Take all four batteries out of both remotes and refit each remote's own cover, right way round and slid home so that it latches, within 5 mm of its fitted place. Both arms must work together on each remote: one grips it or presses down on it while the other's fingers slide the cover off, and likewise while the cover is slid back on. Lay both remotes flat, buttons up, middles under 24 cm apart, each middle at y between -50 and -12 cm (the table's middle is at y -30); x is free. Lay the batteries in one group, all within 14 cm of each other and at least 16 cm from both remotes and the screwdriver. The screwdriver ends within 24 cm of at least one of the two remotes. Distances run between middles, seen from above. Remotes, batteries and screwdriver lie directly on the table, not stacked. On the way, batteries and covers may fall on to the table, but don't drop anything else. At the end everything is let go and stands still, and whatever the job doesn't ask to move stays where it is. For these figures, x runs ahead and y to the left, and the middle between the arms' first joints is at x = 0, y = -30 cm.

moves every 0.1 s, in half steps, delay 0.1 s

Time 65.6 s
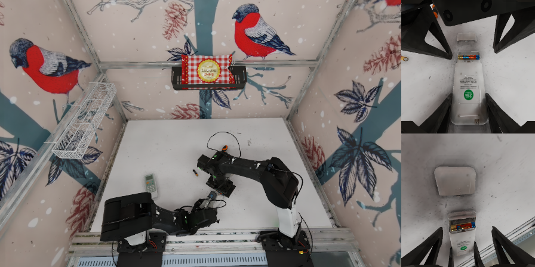C550 R528713335514599490579483441081 L515717321546565561579501439054

R483490512518498526500
R479488514513498520500
R484488511511498516500
R490488507509498512500
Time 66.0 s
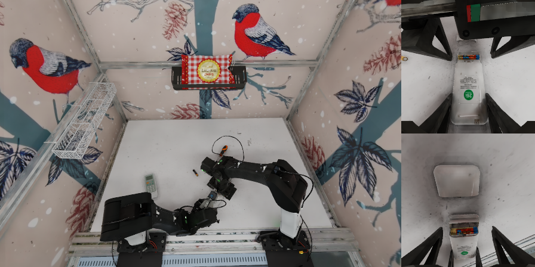C550 R527716335506600496579493440081 L515717321546565561579501439054

R492486507507498510491
R494486508506498509491
R495484506506496509494
R498484506504496508500
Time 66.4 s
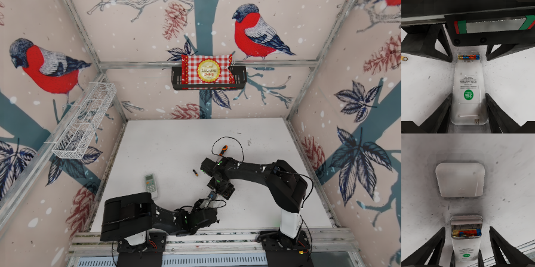C550 R526717335504600498579495439073 L515717321546565561579501439054

R499484504505496506500
R499482504505498506500
R499482504505498506500
R500482503505496506500
